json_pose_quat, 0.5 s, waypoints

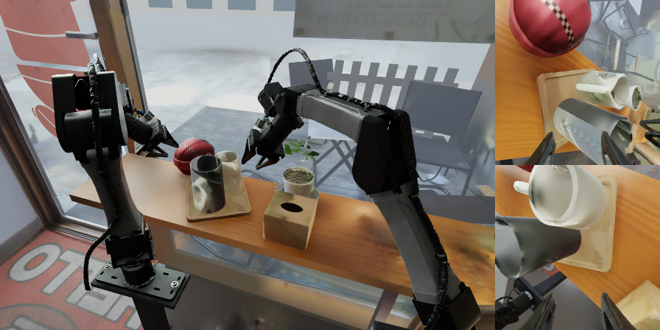R 329 131 167, 0 53 -85, 39 -78 -49, 46. L 323 384 176, 53 -45 -72, 27 -72 64, 45. Camera -329 -40 597, 81 23 -54, 27 -96 0
{"right": {"position": [0.329, 0.131, 0.167], "rotation": [0.272, -0.942, -0.191, -0.056], "gripper": 0.046}, "left": {"position": [0.323, 0.384, 0.176], "rotation": [0.303, 0.901, 0.225, 0.217], "gripper": 0.045}}

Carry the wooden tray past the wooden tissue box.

{"right": {"position": [0.331, 0.120, 0.169], "rotation": [0.268, -0.944, -0.188, -0.045], "gripper": 0.047}, "left": {"position": [0.305, 0.404, 0.169], "rotation": [0.247, 0.919, 0.253, 0.177], "gripper": 0.047}}
